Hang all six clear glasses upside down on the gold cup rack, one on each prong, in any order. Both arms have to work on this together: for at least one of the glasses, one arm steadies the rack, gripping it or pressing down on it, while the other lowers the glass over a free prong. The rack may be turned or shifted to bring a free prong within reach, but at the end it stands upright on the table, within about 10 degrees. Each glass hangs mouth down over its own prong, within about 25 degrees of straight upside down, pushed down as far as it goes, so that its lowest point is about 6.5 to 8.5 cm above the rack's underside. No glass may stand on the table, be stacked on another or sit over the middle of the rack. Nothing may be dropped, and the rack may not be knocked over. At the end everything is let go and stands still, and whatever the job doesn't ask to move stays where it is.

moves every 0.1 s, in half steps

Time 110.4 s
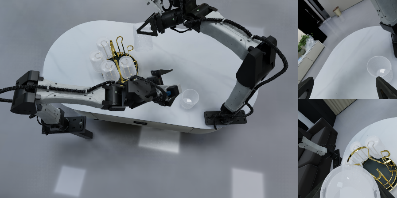C570 R489635374405531491511558581068 L524652325583527548527556422093

R498502525542470512500 L545592496459502517500
R499496521536472511500 L537582498465502516500
R501506518536470509500 L538588496461502517500
R505516517535470505500 L538590494457502518500
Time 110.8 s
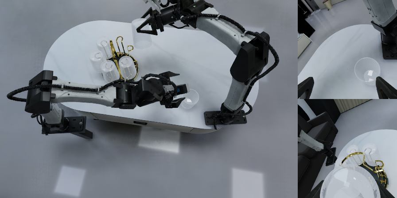C570 R487635378405528485497539592068 L533661324584538539523540412093

R505516511526474504500 L532576496465502516500
R509520510525474502500 L528578495463502518500
R510520508523474502500 L519580495465502517500
R508518508521474503500 L524576496465502517500
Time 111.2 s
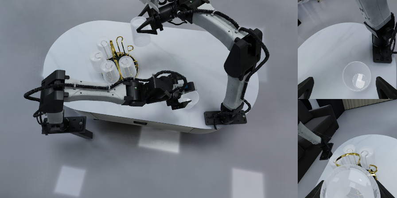C570 R486637381406529480487523596068 L540667323584545530520526405093

R511516503513480501500 L510566497476500517500
R512518499511480501500 L504564499476500517500
R514516496509480502500 L501560498477500516500
R512514499509480502500 L504556501477500514500
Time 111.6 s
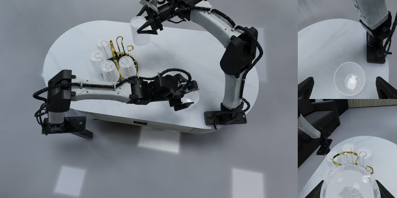C570 R486639382407530477479512597068 L543671322584550523518515403093

R514514498506482500500 L503558503479500516500
R514514498502484499500 L501558502479498516500
R515512496502484499500 L498558501479500516500
R515512494502482501500 L498558501479500516500
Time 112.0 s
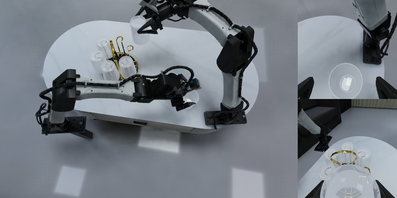C570 R485639383409531474474503597068 L545674321583552518517506402093

R517514493504482501500 L497558503480500518500
R517514493498486501500 L493552504486498516500
R517512493494490500500 L488546503490498515500
R516508492489492499500 L486544502493498514500
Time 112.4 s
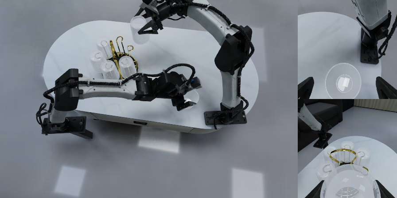C570 R485640383409532473470497595069 L546675321583554514516501401093

R515508494487492499500 L488542503495498514500
R515506494485494498500 L487542506498496515500
R515506494485494498500 L489538505497498513500
R515506494485496498500 L491528504499498511500
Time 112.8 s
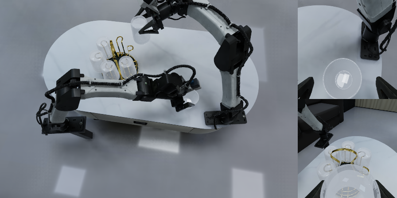C570 R486640383410532471469499595068 L545680321580558513516500401093

R510506491489496497500 L495512505
R506504490491496498500
R500504492496498499500 L502494501
R500502494 L502494501
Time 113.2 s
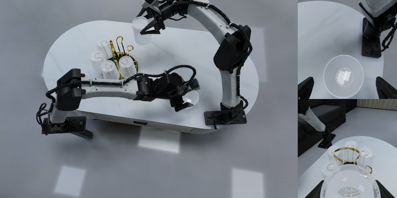C570 R488641382410531468468502595068 L544681322579560513517500401093

L502496501
hold
hold
hold
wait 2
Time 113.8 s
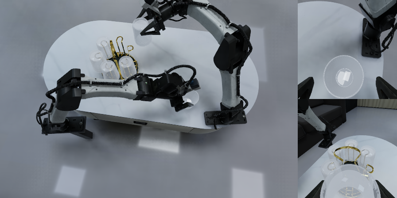C570 R488642382411531468468504595068 L544681322579560513517500401093

R500494500
R498492501
R500492500
R482490496 L508510506501500496500
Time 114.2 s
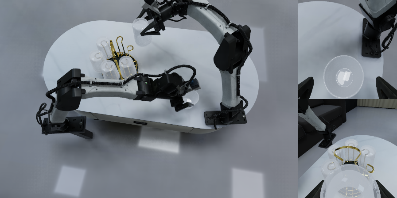C570 R488642382411531468468504595069 L544681322579560513517500401093

R466490490503500505500 L513522511
R453488486503500505500 L522542513
R439490479506498507500 L526556512
R439486479506500507500 L527554509
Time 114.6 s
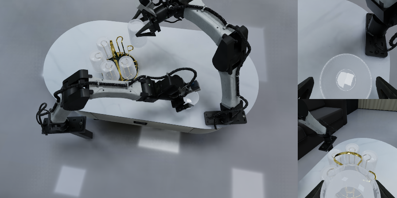C570 R482641379410529466466504594069 L546690323578561514517500402093

R441488487508502506500 L529542507502500491500
R459506501507506502500 L524520506502500491500
R473516509506508500500 L522506505501500489500
R483530513506508498500 L518494504502500491494
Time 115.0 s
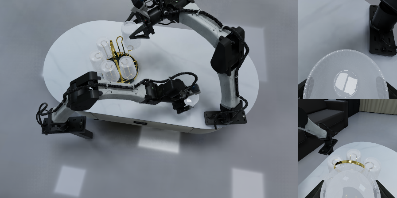C570 R476642377410527465465503594069 L548697323578562513517500402092

R485532512506508498500 L513488503502500491494
R486524510508506500500 L511488503502500493488
R486522510509506502500 L509490502500500494488
R487520507509504502500 L507492502500500494488
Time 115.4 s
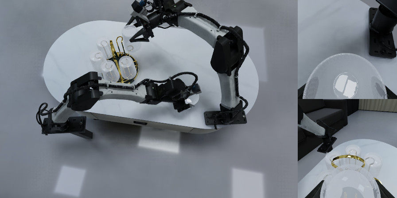C570 R476647378410527466466504594069 L549696324579560514517500402078

R487522506509504502500 L506492500501500496488
R486528504511504501500 L504482501501500496488
R486540502511504501500 L504470501501500496494
R487554497511504501500 L501448502501500496494
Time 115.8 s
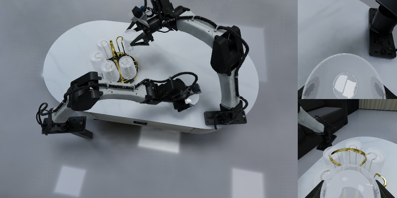C570 R476654377410528466466505594069 L549696324579560514517500402077

R485562498511504503500 L496426501501500496494
R486558502512504505500 L478408504497498495504
R487552506514504505500 L460390504491496490500
R488546509512504505500 L439374506482490486500
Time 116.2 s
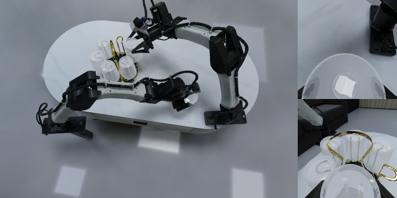C570 R476665376410527466466504594069 L546695324576564513519498402077

R488548509511504503500 L427360505473486482500
R488538509509504502500 L448370499478490481500
R488538509506504500500 L447374495476490479500
R488540509506504498500 L438386492474490480500
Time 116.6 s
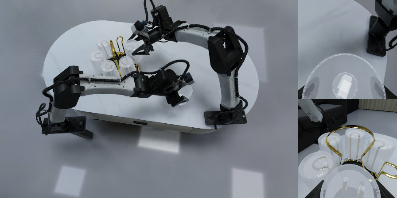C570 R476668376409526467466501594069 L538684326577562513526487404077

R488538509503504497500 L439408489477492485500
R488534509 L434400495475492484500
R488534509 L432392495474490480500
R488534509 L438402492479494483500
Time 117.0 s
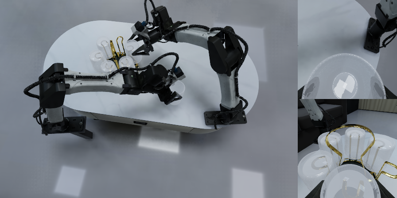C570 R476668376409526467466500594069 L530680326577562511531477408077

R488534509501504496514 L432398493476492481500
R489530507501504496509 L430396492476492479500
R493520506501504498505 L437412490479494483500
R497520505498504494500 L431410491477492483500
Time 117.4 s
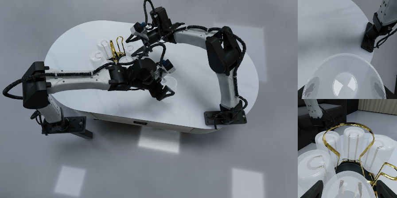C570 R475669376409525467466497594078 L521671328579560509537465414077

R499524504496504493500 L427408490475492482500
R501522504496504493500 L432422487479496485500
R509500502497502495500 L427416488477494485500
R515478502 L424414487475494484500
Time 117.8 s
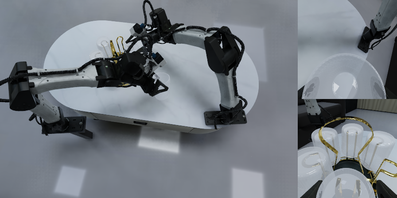C570 R474672377409527469467499594078 L512664329581558508540456420077

R515476502 L432428485477496485500
R521454503505500503500 L424424487476494486500
R528428505513500509500 L418422487473494484500
R533418491525500518500 L405420486469492483500
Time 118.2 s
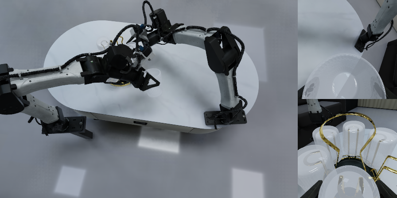C570 R475672376410528468467501594078 L503658331582557507544445429077

R538408478538500527500 L399418487467490484500
R534416481536500526500 L425430483473496484500
R532412471544500532500 L430438479471496485500
R532410458549498537500 L426444478467496486500
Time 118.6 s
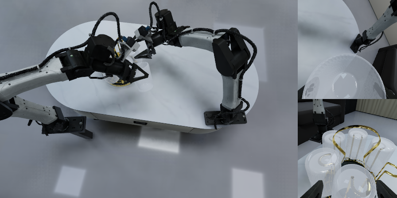C570 R479668373408525471468489594078 L494649333585553507545436438077

R539408438552498540516 L419444482463494487500
R538400432554498541516 L417436485465494484500
R524406448549498537509 L440444477471498485500
R521406447549498537500 L449450472471500485500
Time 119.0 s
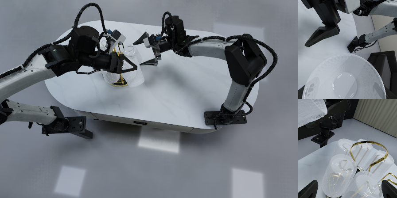C570 R485661362405517474470467590093 L483644336586551506548425455077

R524408444549500537500 L454450473471500485500
R529422445544500532500 L456450476475500484500
R529414438546500533500 L457442478476500481500
R531412436547502535500 L461438477476500479500
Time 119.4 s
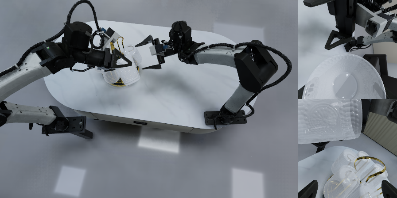C570 R488655355404511475473453584093 L479643338587550504548419466077

R530420442544502532500 L467440476478500481500
R532418440544502534500 L471440477478500481500
R534416439545502536500 L477436477476500479500
R533426444540502533500 L479436477480500478500
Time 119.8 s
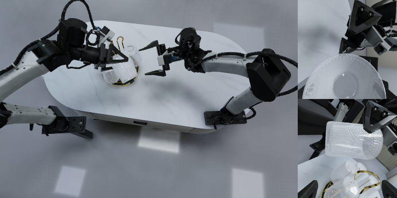C570 R492648343403503474478436574093 L475641340588547503547414481077

R534420439542502534500 L486432479479498477500
R535418439545504536500 L492430479479498475500
R533428446539504531500 L495430481483500476500
R535424443542504534500 L502426485482498472500
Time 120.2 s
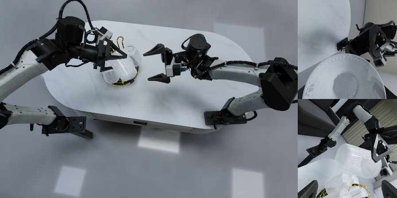C570 R496640333404495472486423562093 L475640340589545502545411496077

R536428447542504534500 L509426487482498472500
R532440456535504530500 L511430487487500473500
R529440459535504530500 L517434485487500473500
R526444464535506530500 L519438485485498475500
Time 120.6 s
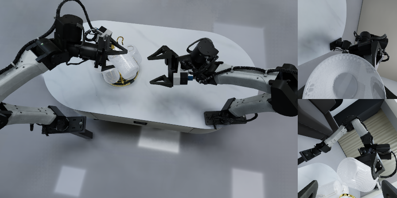C570 R499635326406488469494414550093 L477636342592539503539408508077

R526448464534506528500 L523442484485500475500
R524454475527506524500 L516450483490502480500
R522456480528506526500 L521452478490502480500
R518460483528506526500 L520452474490502480500
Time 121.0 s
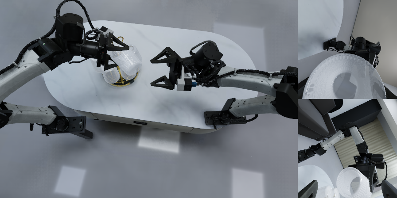C570 R501631322407484467502408540093 L479634342594535503534408518077

R518462481527504524500 L521450472490500480500
R517462485525504524500 L517454477493500481500
R516466490523504523500 L515458479493498483500
R514470490523504523500 L511460480496498485500
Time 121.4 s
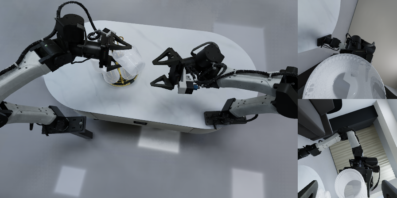C570 R502628320409480465509406531093 L482631340595531502530408525077

R512476491522504521500 L513462478496496485500
R509482494517502516500 L509464479498498486500
R507486496513502511500 L504466484501498487500
R507488496508502508500 L499470488503500489500
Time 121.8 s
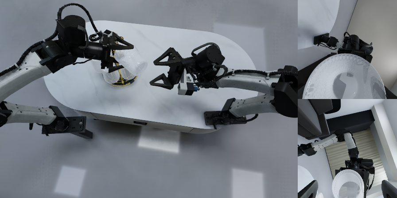C570 R502627320410477464514404526093 L484630339595530502528409529077

R509488496508502506500 L499472488505500488500
R509488496506502507500 L498472486507502488500
R507488496506502507500 L498472486507502488500
R507490496505502505500 L496474486508502490500
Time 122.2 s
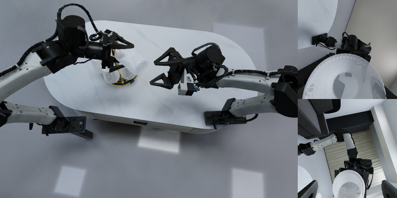C570 R502627319410476464515404524093 L484629339596528503526408529077

R507490496503502505500 L494478487506502492500
R507492496 L493480489505502495500
R506492498 L494484491505502495500
R502494499 L497492495
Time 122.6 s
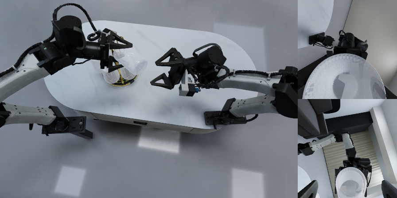C570 R503626319410475463517404523093 L484626338597525503523406526077

hold
L499506498
L499506498
L499504498
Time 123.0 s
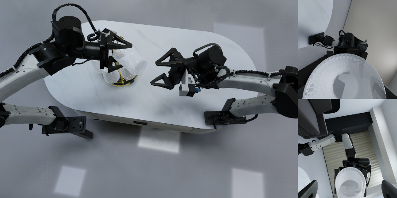C570 R503626319410475463517404523093 L483626338597525503523406526077

hold
hold
hold
hold
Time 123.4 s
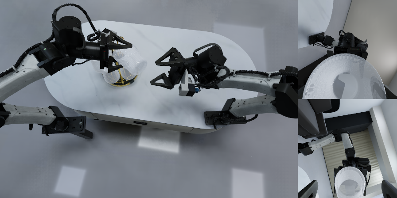C570 R503626319410475464517404523093 L483626338597525503523406526077

R472496512502498499500
R446492523506498500500
R444490523506498500500
R443486526
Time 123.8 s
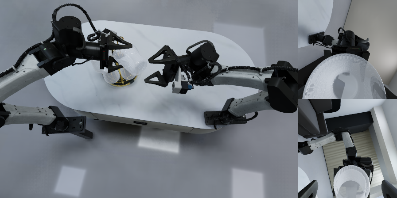C570 R497626321410476463517404522093 L483626337597525502523406526077

R444486523
R437486527
R437490529
R450494524
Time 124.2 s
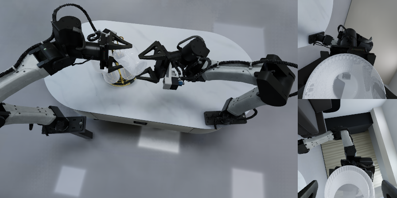C570 R489624324411475462518404521093 L483626337597525502523406526077

R460496521
R471500514500500500494
R478500512499500498494
R484500508499500498488
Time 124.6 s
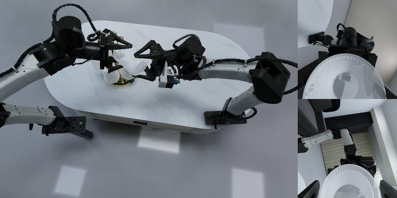C570 R486624325411475462518404521086 L483626337597525502523406526077

R487498507500500500488
R487498507500500500488
R487498507500500500488
R489498507500500500488
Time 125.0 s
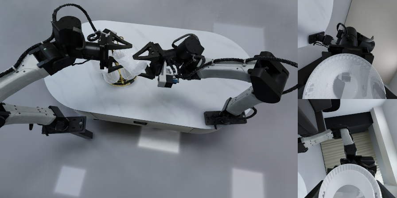C570 R485624326411475462518404521069 L483626337597525502523406526077

R493498504500500500488
R495496503500500500488
R497498503500500500494
R497498503500502500494
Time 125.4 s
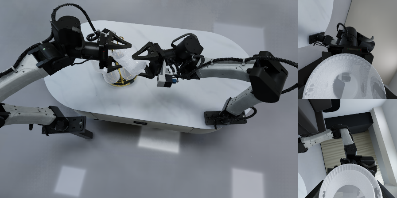C570 R485624326411475462518404521069 L483626337597525503523406526077

R499498502500502500494 L504502501
R499498502500502500504 L504502501
L504502501
L504502501
L504502501501500502518
L504502501501500502518
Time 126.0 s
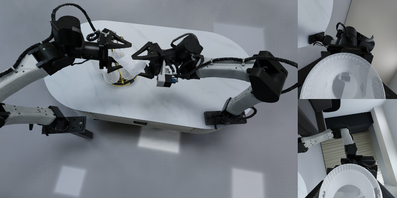C570 R484624326410476462517404521069 L483626337597524502523406526087

L503504503499500502513
R506492498 L502510506
R515490486 L491510519
R524490473 L481510530
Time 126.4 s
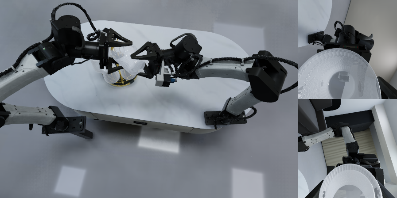C570 R484625327410477463516404522069 L483625337597524502523406526093

R533492462497500495500 L469512539501496510500
R543496451490500486500 L461514548507492517500
R546506457481502476500 L467518533512488530500
R542522470475504467500 L472524520515486540500
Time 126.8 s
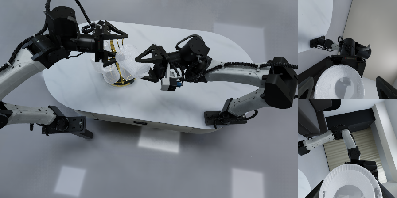C570 R489621321409479465513404525069 L479622343596527506525406521093

R535540493467506461500 L476540511513482550500
R535550505464508458500 L473558509511476557500
R537554515462508458500 L472572510511474563500
R541552520460506459500 L466578513513472565500
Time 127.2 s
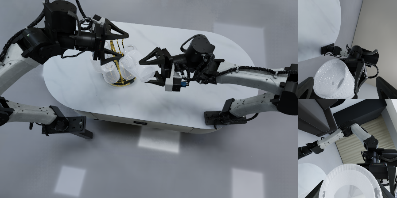C570 R492625321405492471496408538069 L479621343589542516540410515093

R542548532461506461500 L461576517515470564494
R541546539459506463500 L457576518516470566494
R538536542460504467500 L453574519517470566488
R536522540461500471500 L452572521519470565488
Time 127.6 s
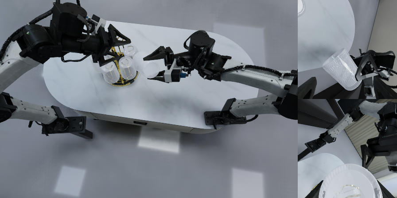C570 R497635330402508480482420557069 L478626343576559528558420511082

R531502546462496475500 L447576525519470565488
R524492552461492479500 L445574527521470565488
R514498560459490478500 L444572529521470565488
R510510561455490477500 L443570528523470564488
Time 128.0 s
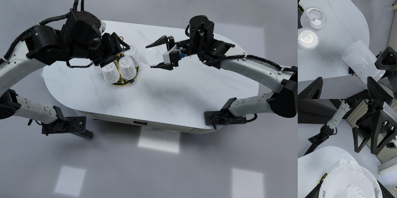C570 R498635343403517484477433570069 L475632344557571541574434511065

R509508533465488484500 L447556525518476553488
R508502531463486487500 L445554527518478551488
R505494536464486489500 L444552529520478551488
R502486539467486492500 L448548524517480547493
